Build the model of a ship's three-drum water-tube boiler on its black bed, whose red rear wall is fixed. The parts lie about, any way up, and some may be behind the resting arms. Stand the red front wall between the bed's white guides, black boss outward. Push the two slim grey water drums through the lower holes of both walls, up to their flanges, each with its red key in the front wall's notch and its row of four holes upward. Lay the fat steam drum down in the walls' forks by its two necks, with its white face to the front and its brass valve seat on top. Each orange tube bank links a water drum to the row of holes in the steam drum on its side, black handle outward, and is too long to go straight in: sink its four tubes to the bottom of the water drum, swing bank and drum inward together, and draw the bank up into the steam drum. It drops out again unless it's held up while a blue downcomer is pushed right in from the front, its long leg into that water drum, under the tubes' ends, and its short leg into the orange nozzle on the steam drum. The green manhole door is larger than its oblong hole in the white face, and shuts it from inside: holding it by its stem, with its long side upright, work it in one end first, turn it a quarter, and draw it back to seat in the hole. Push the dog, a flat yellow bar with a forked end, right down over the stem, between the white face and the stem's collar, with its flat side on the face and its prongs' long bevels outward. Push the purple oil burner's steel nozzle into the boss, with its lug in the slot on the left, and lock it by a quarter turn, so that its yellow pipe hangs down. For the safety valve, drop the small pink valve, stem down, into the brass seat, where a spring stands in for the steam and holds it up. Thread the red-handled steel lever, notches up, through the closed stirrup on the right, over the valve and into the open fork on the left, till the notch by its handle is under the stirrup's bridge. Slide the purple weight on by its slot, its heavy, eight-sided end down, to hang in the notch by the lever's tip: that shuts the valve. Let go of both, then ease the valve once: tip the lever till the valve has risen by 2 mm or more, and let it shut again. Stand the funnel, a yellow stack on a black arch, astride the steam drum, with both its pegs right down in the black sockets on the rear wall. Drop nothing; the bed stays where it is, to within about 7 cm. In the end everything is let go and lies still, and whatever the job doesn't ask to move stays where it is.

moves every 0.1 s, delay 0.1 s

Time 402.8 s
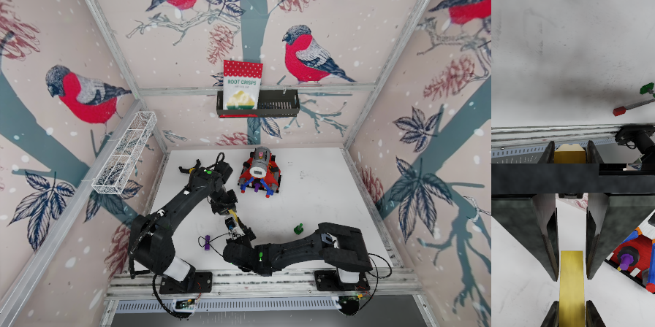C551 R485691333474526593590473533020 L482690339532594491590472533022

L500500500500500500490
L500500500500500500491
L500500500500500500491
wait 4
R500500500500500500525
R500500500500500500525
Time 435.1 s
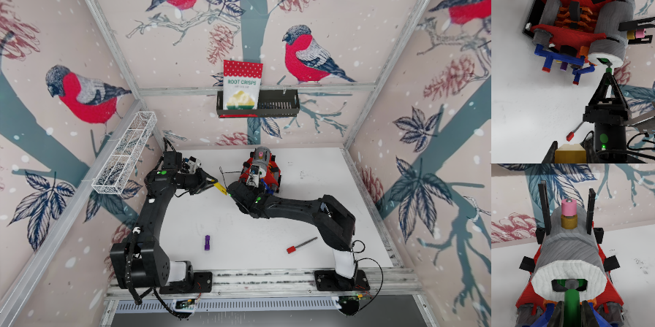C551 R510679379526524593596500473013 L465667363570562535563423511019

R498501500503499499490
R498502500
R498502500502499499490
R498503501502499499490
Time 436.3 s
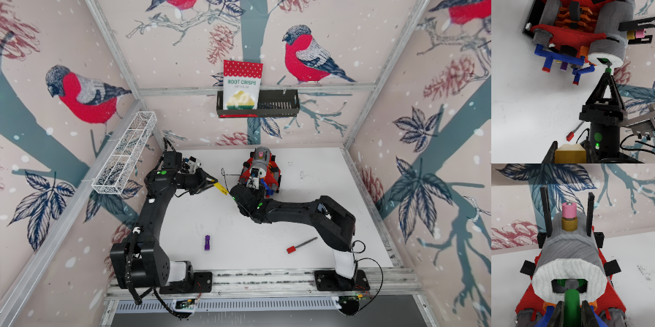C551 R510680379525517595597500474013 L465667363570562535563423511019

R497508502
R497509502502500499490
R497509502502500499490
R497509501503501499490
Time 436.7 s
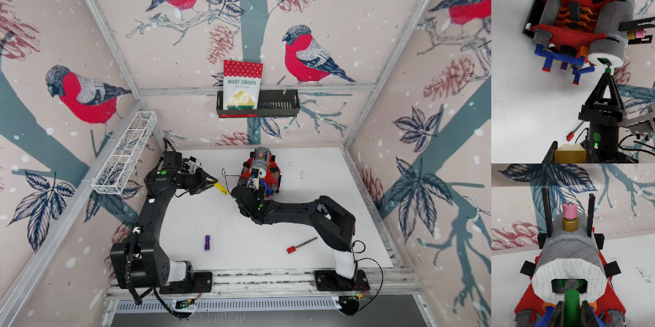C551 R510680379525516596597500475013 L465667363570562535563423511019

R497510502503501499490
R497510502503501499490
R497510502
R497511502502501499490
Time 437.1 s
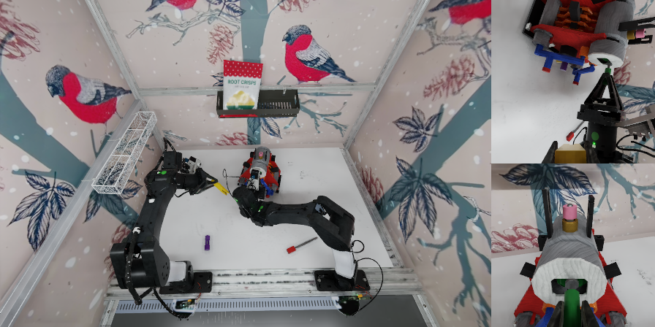C551 R510680379525513596597500475013 L465667363570562535563423511019

R497511502
R497512502502501499490
R497512502
R497512501502500498490
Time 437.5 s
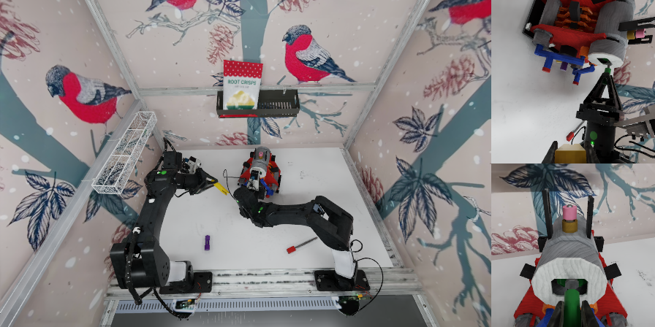C551 R510680379525511596597501474013 L465667363570562535563423511019

R497512501
R497513501502500498490
R497513502
R497513502503501502490
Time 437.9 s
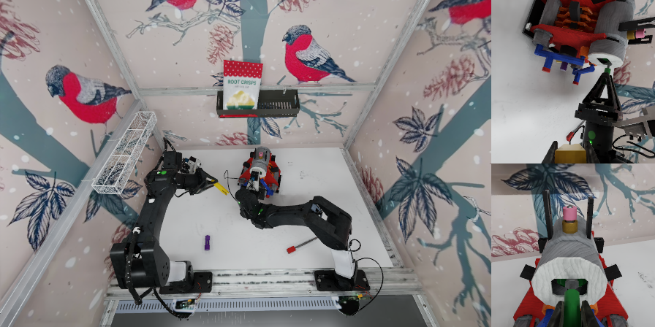C551 R510680379525509596597501475013 L465667363570562535563423511019

R497513501503500506490
R497513501505500516490
R498513501506500524490
R498512502507500532490
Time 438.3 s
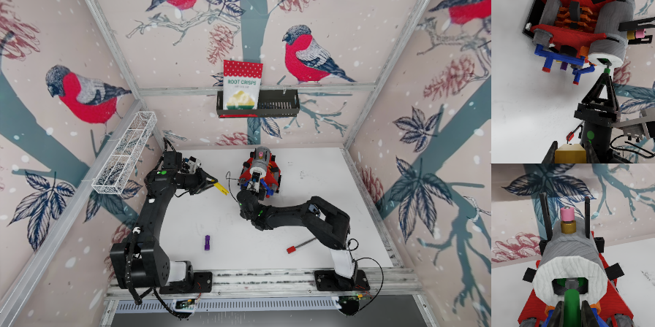C551 R510681379525507597596509474013 L465667363570562535563423511019

R497512503508500536490
R497511503509499538490
R496511504509498538490
R495510504509498539490
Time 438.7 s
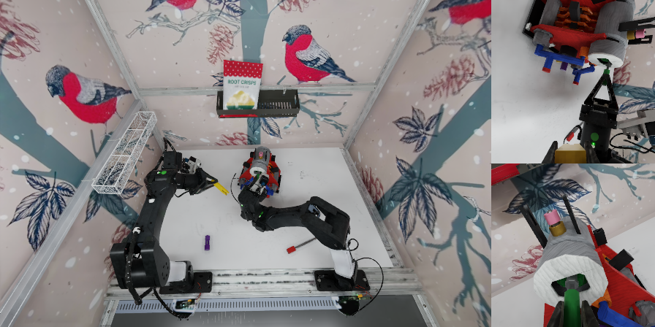C551 R510681378525506597587542475013 L465667363570562535563423511019

R494510505509497539490
R494510505510497540490
R494510505510497540490
R494509505510497541490
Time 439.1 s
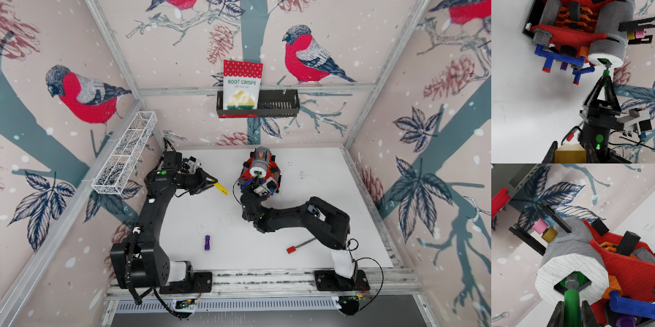C551 R511681378524505597570568480013 L465667363570562535563423511019

R494509505510497540490
R494509505510497540490
R493509505510497539490
R493509505509496535490
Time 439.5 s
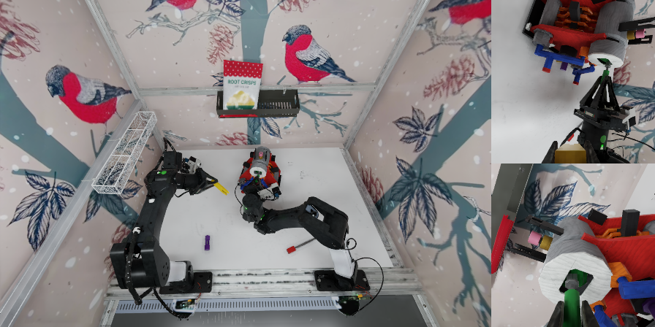C551 R510681378523502597536593489013 L465667363570562535563423511019

R493509505508496531490
R494509505506496524490
R494509505505496518490
R494509505503496511490
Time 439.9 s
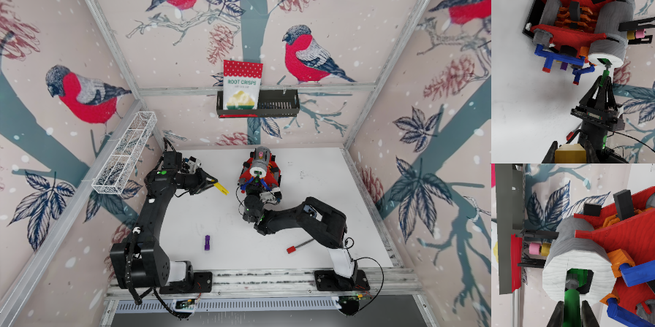C551 R510681378522501597509600497013 L465667363570562535563423511019

R493509505502496507490
R493509505501496504490
R493509505501497502490
R494509505501497501490
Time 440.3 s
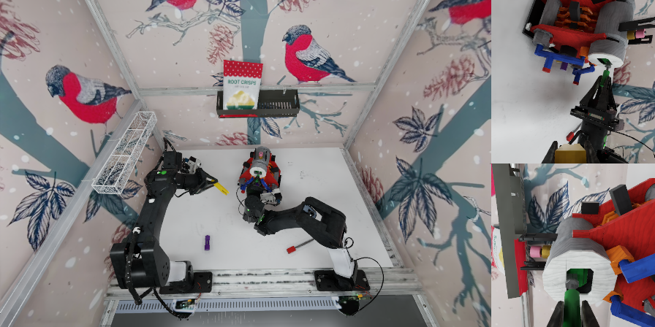C551 R510681378522500597502600499013 L465667363570562535563423511019

R494509505501497501490
R494509505500497500490
R494509505500496500490
R494509505500497500490
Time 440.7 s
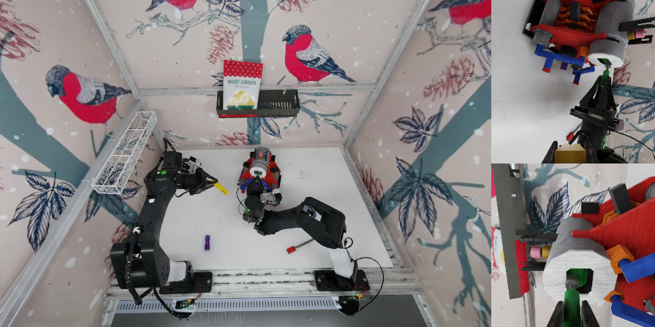C551 R510681378522500597501600500013 L465667363570562535563423511019

R492512506500495499490
R490515507501494499490
R490515507501494499490
R490514506500494499490
R491514506499494497490
R491514506499494496490
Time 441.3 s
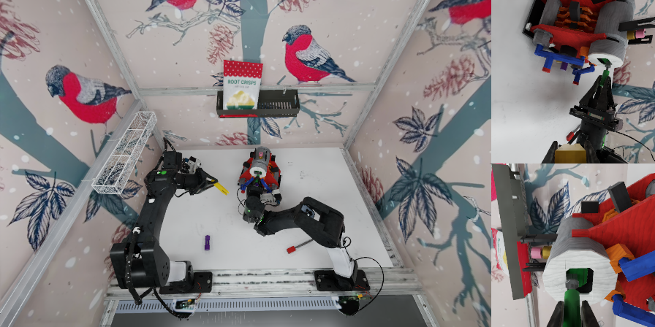C551 R510681378522499597498600502013 L465667363570562535563423511019

R491514506499494496490
R490514505499494496490
R490514505499494496490
R490514505499494496490
R491514506499494496490
R491514506499494496490
R490514505499494496490
R491514505498494495490
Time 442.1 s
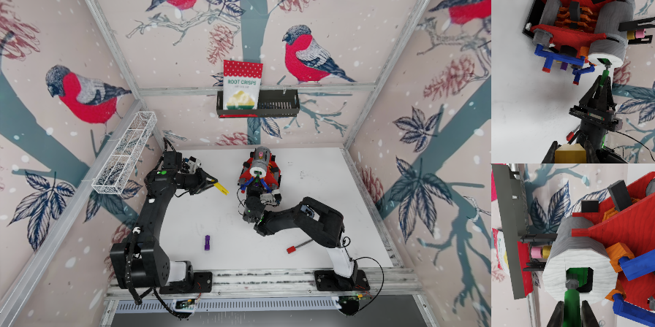C551 R510681378522498597497600502013 L465667363570562535563423511019

R491514505498494495490
R491514505498494495490
R491514505498494495490
R491514505498494495490
R491514505498494495490
R491514505498494495490
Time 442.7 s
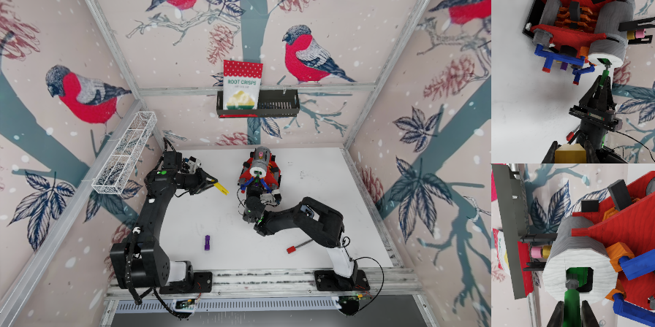C551 R510681378521498598497600503013 L465667363570562535563423511019

R493513504498495495490
R496511502498497496490
R498507501498499497490
R499505500
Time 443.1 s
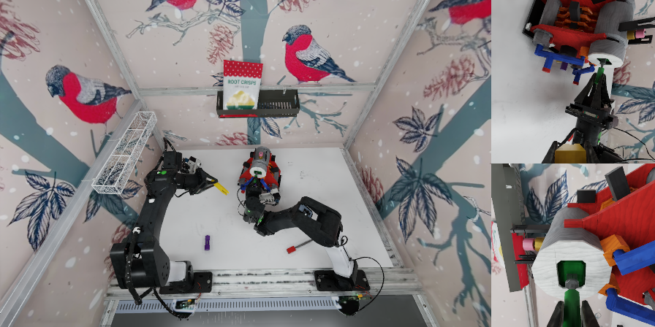C551 R508683379517498599499600502013 L465667363570562535563423511019

R500505500
R500504500
R500504500
R500504500
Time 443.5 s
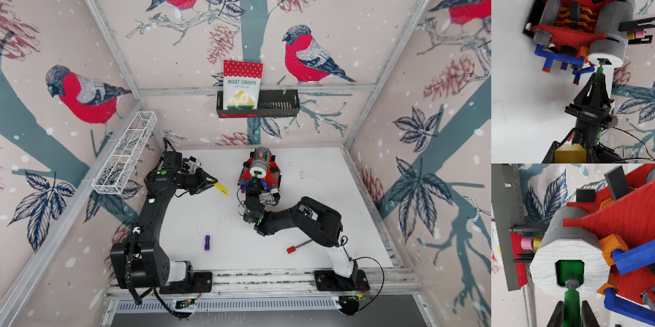C551 R508684379517499599500600501013 L465667363570562535563423512019

R501502500 L500492500504500504490
R503501500 L500483500507501508490
R504500499499502499490 L513466504515501517490
R505499499 L525451508521502523490
R505498499 L543448515525501527490
R505498499 L548453522525498528490
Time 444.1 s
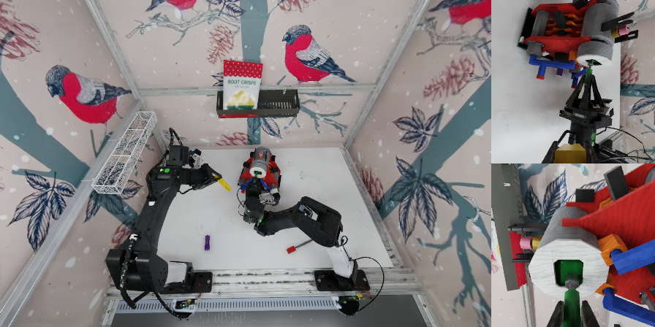C551 R508684379516499599500600501013 L473657363563566541573432496019

R505498499 L552468531524494529490
R505498499 L554480541524491529490
R505498499 L553495547526489531490
R504497499 L551501549529489532490
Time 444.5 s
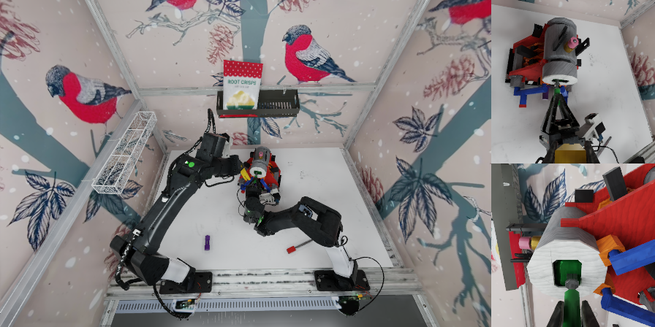C551 R508684379516499599501600501013 L495646367550568554587456476019

R504496500 L535511546530490530490
R504496500 L521516542531492528490
R503496500 L506519538524493519490
R503495500 L500521536517493512490
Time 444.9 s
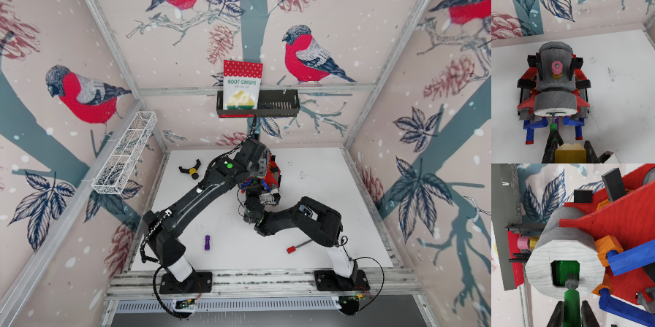C551 R508685379516500599502600500013 L510653375530565570595488470019

R503495499 L501516531511494505490
R503495499 L501513525508496502490
R503495499 L500507518506496501490
R503495499 L500504513505497501490
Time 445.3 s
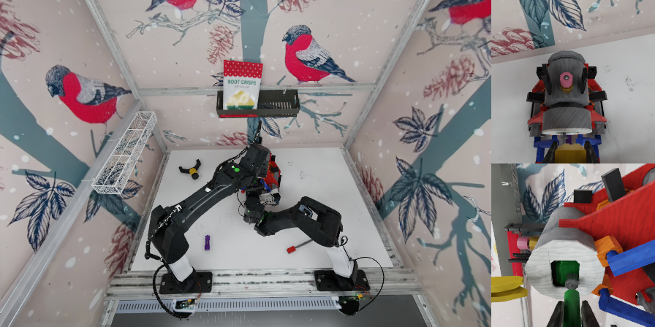C551 R508685379516500599502600500013 L511658381525560576596497471019

R503495499 L500503511504497501490
R503495499 L500505509503497502490
R502495500 L499506508502497502490
R502495500 L499507508502497502490
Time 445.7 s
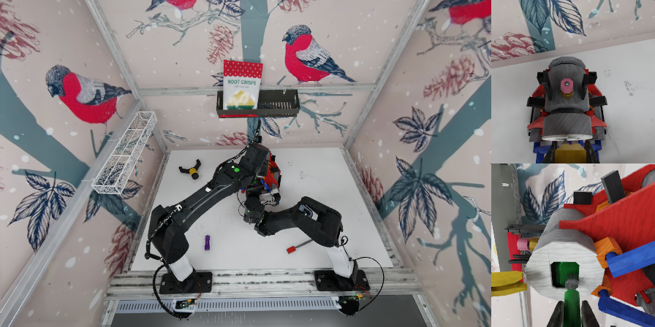C551 R508685379517500598502600500013 L511657382525558578596496472019

R501496500 L499507508502497502490
R500498500 L499507508502497502490
L499508508502497502490
L499508508501497502490
L499508507501497502490
L499508507501497503490
L499508507501497502490
L499507507501497502490
L499507507501498502490
L499507507501498502490
L499507507501498502490
L499507507501497502490
L499507507501497502490
L499506506501498502490
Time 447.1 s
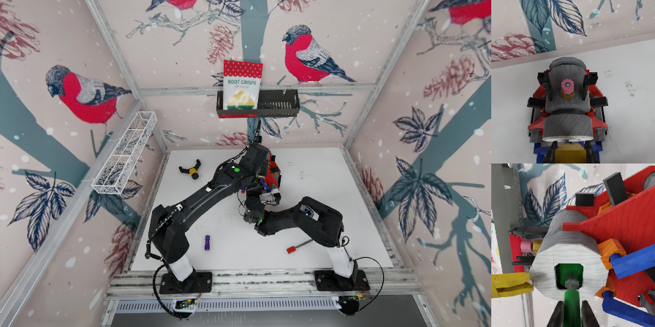C551 R509684379518500598501600500013 L511658383524558578596497472019

L499504506502498502490
L499503505502498501490
L499503505502498501490
L499503505
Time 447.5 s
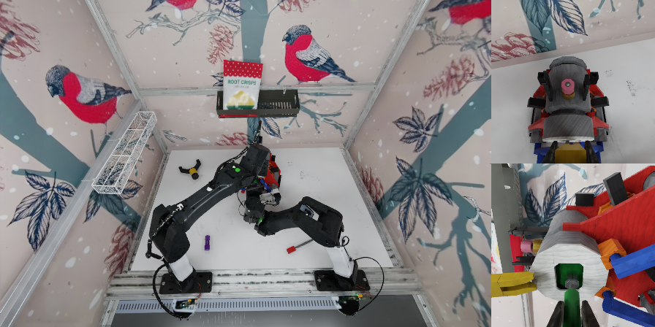C551 R509684379518500598501600500013 L511658383524558578596498472019

L499504505
R500498500 L499506505500498502490
R500497499 L498508506498497503490
R500497498 L498511507496497503490
R500498497 L498511507495497504490
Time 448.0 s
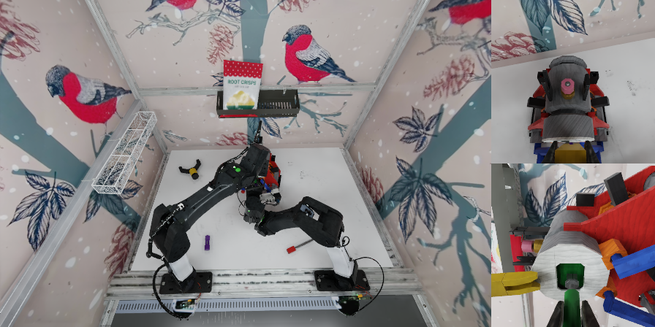C551 R509684379518500598501600500013 L511659383524558578596498472019

R500500496 L498508506495498503490
R500502496 L498505504495498502490
R500502497 L499503503496498501490
R500503497 L499503502498498500490
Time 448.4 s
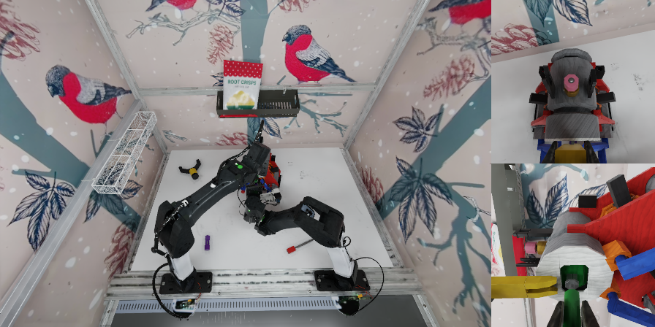C551 R509682379519499598500600501013 L511662385521563575596501473019

R499502497 L500503502
R499502497 L500502502
R499502497 L500502502
R499502497 L500502502
R499502497 L500502502
R499502497 L500502502
R499502498 L500502502
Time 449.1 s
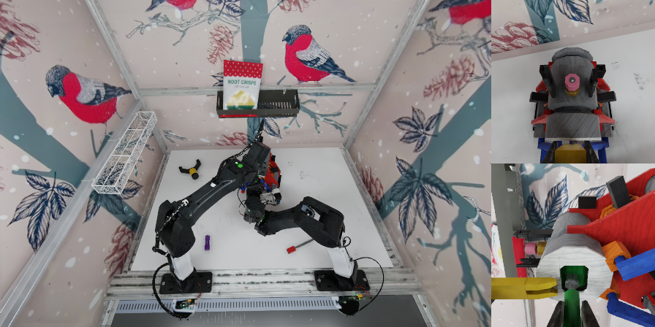C551 R509683378519499598500600501013 L511662385520564574596500474019

R499502498 L500502502
hold
hold
L500497501
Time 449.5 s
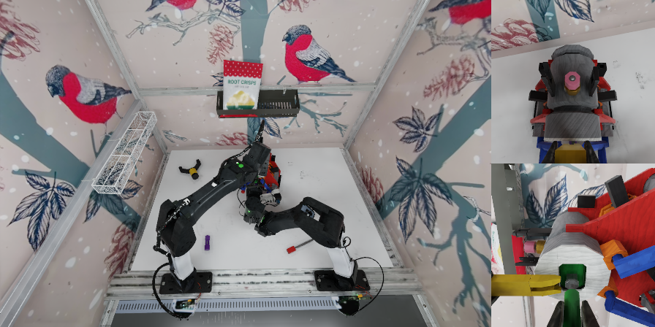C551 R509683378518500598501600500013 L511663385520565574597500474019

L500497501
L500497501
L500498501
L500498501
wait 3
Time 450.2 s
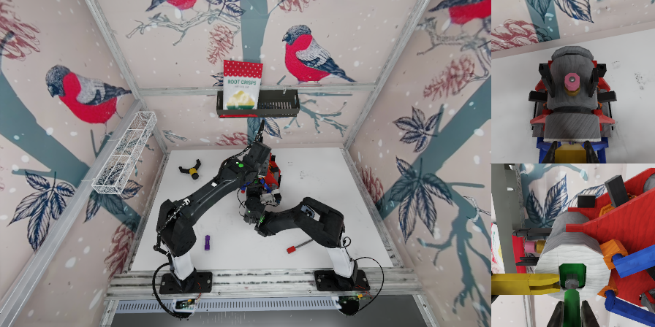C551 R509683378518499598500600501013 L511663385520564574597500475019

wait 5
L499502501
R499501499 L500503501
R498501499 L500504501
R498502499 L500506502
R498502499 L500506502
L500506502
R499502500 L501505501
R499502500 L501505501
R499502500 L500505501
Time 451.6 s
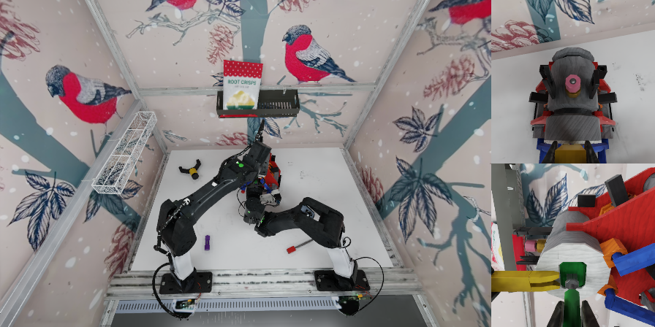C551 R509683378518499598501600500013 L511663385519564574597500475019

L500506500
R499502500 L500506500
R499502500 L500506500
R499502500 L500506500
L500506500
L500504500
hold
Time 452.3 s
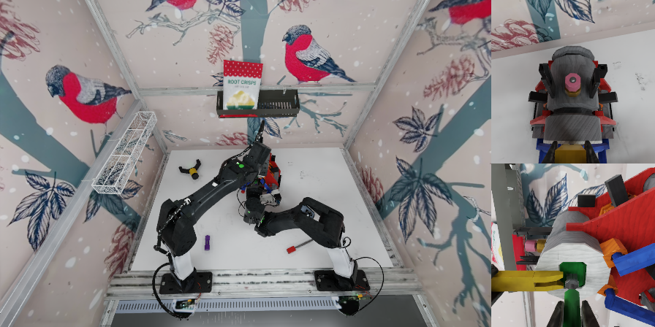C551 R509683377518499598501600500013 L511664385519564574597500475019

hold
hold
hold
hold
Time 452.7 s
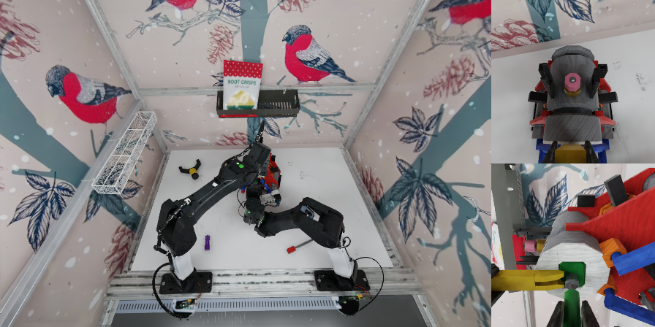C551 R509683377519499598500600501013 L511664385519564574597500475019

hold
L500503500
L501506499
L501508499
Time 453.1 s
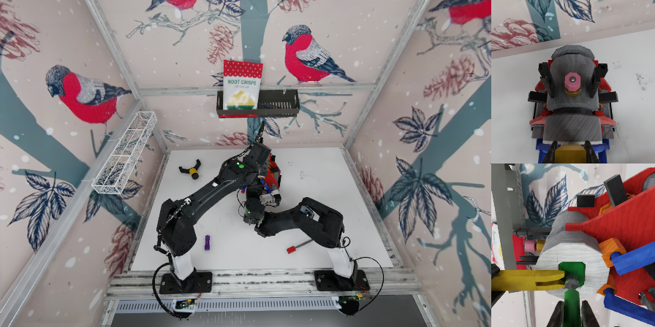C551 R509683377519499598500600501013 L511665385519564574597500475019

L501507499
L501504499
L500505499
L499506499
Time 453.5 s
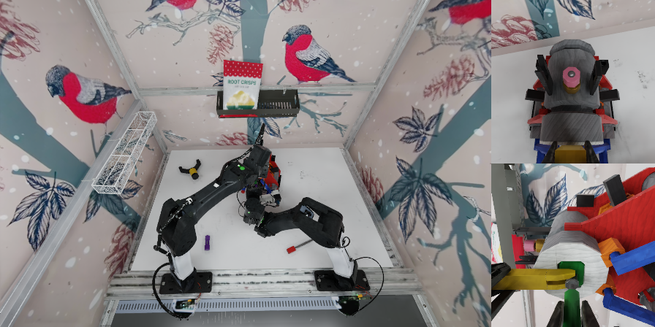C551 R509683377519499598500600501013 L511668385519564574597500475019

L500504499
L500504500
L499504499
L500504499
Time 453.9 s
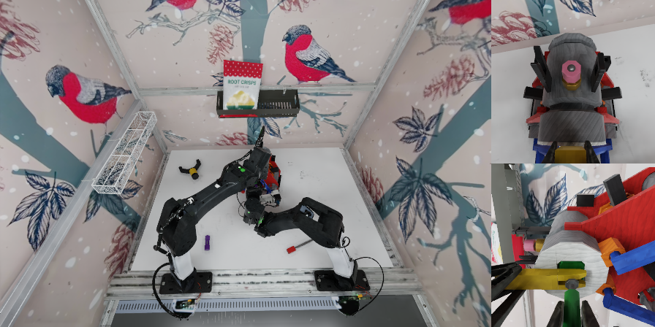C551 R509683377518499598501600500013 L511670385519565574597500475019

L500504499
L500503499
L500502499
hold
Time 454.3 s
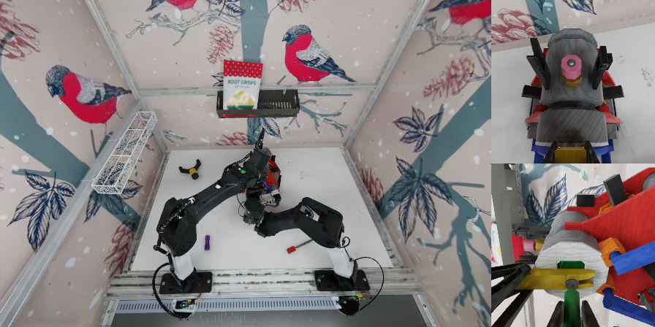C551 R509683377519499598501600500013 L511672386519564574597500475019

hold
hold
L500500500
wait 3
R500500500500500501515 L500497500
R500500500500500501515 L500494499501500499490
R499500491500500500513 L500494499501500499528
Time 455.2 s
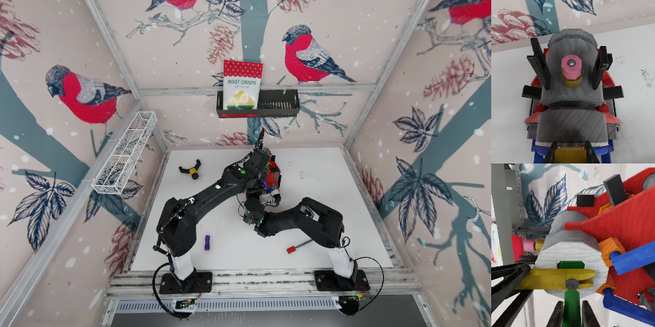C551 R509683377519500598501600500020 L511672386519564574597500475019

R497500482 L500494499501500499528
R497500477 L499490495501500499520
R501500476 L497487490
R518496481501502502500 L496484485
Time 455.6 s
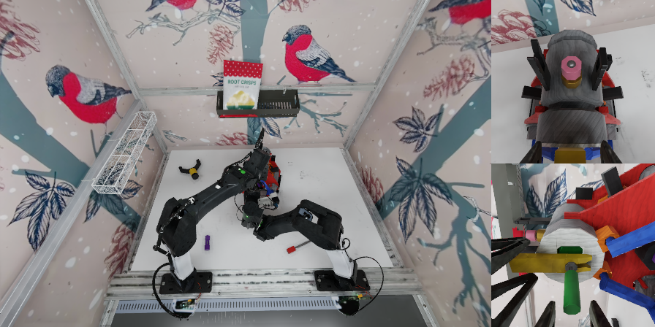C551 R506684373516500599501600500026 L511672386519564575597500475045

R533491485502502505500 L495480481
R554481483503501509500 L494479481
R567469480506500514500 L496481482
R573459476508498519500 L496488486
